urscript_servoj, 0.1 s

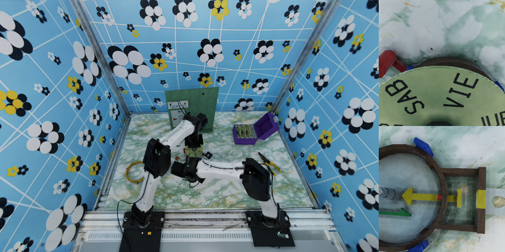R joints 69 119 92 -66 35 109, 228 18 82, 52 -24 -82, -60 -79 -15, 50. L joints -35 126 116 -76 0 -39, 360 50 102, 3 -3 -100, 7 -100 3, 25. Camera -129 66 893, 64 1 -77, 0 -100 -2
servoj([1.2040, 2.0704, 1.6050, -1.1499, 0.6120, 1.9037]) # right
rq_move(119) # right
servoj([-0.6055, 2.1960, 2.0163, -1.3297, 0.0034, -0.6868]) # left
rq_move(186) # left

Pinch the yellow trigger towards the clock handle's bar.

servoj([1.1817, 2.1195, 1.6135, -1.2586, 0.6069, 1.9312]) # right
rq_move(116) # right
servoj([-0.6040, 2.2030, 2.0213, -1.3600, 0.0028, -0.6861]) # left
rq_move(255) # left
